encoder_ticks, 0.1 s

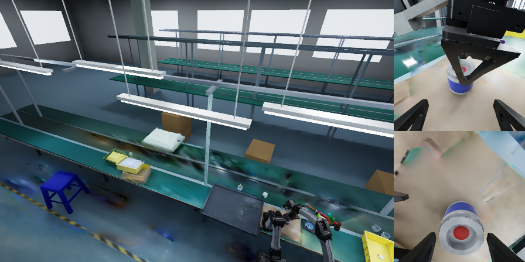R joints 33 127 107 -58 3 1, 397 60 67, 16 7 -98, 54 -84 3, 71. L joints 14 119 32 59 70 27, 362 131 54, 52 -84 -18, -85 -52 0, 89. Camera -861 589 1754, 80 25 -54, 30 -95 0
2429,3497,3261,1383,2077,2054,71,2206,3400,2414,2714,2842,2356,89

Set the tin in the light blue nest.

2429,3474,3279,1343,2074,2055,71,2206,3400,2414,2714,2842,2356,90
